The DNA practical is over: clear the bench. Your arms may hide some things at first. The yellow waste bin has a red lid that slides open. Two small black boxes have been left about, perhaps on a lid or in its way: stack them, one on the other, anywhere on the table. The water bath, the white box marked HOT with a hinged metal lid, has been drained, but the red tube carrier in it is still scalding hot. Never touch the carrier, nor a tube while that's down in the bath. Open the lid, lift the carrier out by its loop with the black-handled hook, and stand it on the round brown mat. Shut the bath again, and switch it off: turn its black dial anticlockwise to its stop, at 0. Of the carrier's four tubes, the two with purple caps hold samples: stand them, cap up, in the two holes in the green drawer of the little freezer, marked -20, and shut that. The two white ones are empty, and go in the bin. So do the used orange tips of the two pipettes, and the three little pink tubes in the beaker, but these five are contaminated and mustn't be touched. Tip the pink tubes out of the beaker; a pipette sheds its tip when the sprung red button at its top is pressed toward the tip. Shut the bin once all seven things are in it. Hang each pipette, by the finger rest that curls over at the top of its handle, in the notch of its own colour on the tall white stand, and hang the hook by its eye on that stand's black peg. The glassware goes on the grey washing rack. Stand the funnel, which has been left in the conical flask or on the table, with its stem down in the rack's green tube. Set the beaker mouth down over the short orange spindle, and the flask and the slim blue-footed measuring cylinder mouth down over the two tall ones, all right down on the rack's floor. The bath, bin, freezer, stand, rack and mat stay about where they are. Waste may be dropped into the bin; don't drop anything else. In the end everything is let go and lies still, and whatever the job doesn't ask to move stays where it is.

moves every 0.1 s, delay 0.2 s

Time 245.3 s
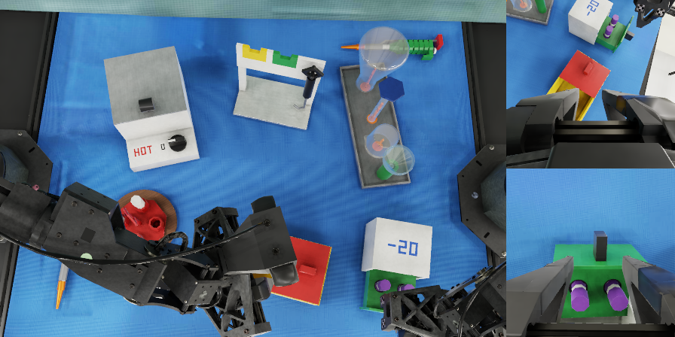C574 R557677241489596476401492514035 L502653262558581503473516595026

R498504498498501496500 L470493501497502502500
L465493502496503503500
R501497500 L460489502495504503500
R501497500 L470495502497503502500
R501497500 L470496503497502502500
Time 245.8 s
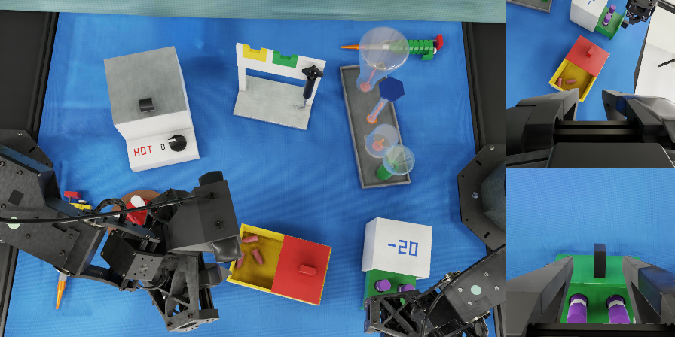C574 R555682240498597475401501515035 L488646265557582495477522595026

R501497500 L466496504496503502500
R501497501 L461492504495503502500
R501498501 L471497503497502502500
L471499503497502503500
R502501501 L467498504496503503500
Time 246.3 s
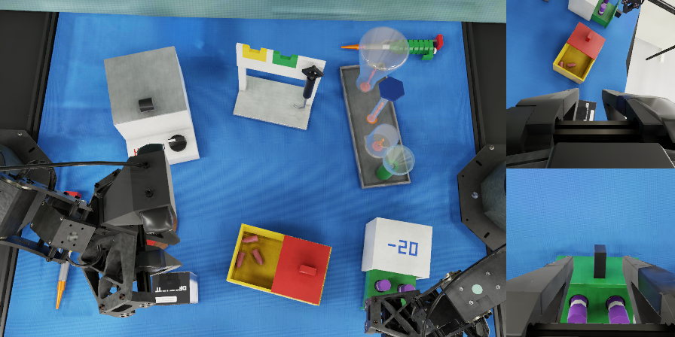C574 R555681240497597474401501515035 L474639267558581487480529593026

L464496505495503502500
L473499504497502502500
L478502504498502502500
L480504503498502503500
L481504503498501503500
